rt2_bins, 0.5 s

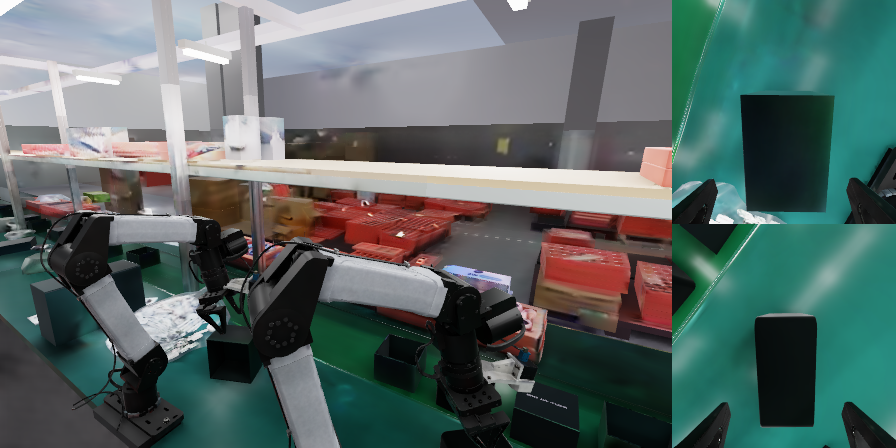R 203 -411 138, 16 -19 -97, -78 -63 -1, 83. L 213 176 151, 11 -23 -97, -93 -38 -2, 94. Camera -316 -467 593, 83 51 -24, 53 -85 0

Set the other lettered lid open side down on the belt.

0 128 128 128 128 128 128 34 135 120 94 128 128 128 0
